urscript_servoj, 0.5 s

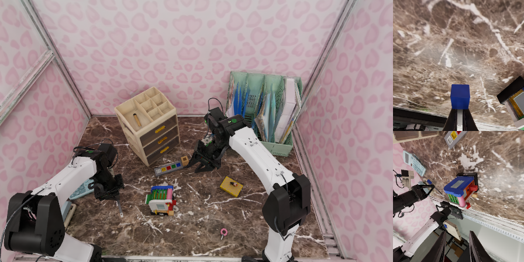R joints 29 105 103 -77 -39 44, 283 -35 237, -17 62 -76, -27 -77 -57, 33. L joints -4 89 59 -66 5 -28, 232 270 90, -11 -9 -99, 40 -91 4, 9. Camera -103 -57 912, 63 2 -77, 1 -100 -1
servoj([0.5009, 1.8386, 1.8061, -1.3472, -0.6760, 0.7683]) # right
rq_move(167) # right
servoj([-0.0683, 1.5470, 1.0383, -1.1553, 0.0945, -0.4870]) # left
rq_move(232) # left

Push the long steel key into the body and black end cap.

servoj([0.5102, 1.8019, 1.8038, -1.3218, -0.6702, 0.7825]) # right
rq_move(165) # right
servoj([-0.1540, 1.3841, 1.1854, -1.3148, 0.0427, -0.5257]) # left
rq_move(255) # left
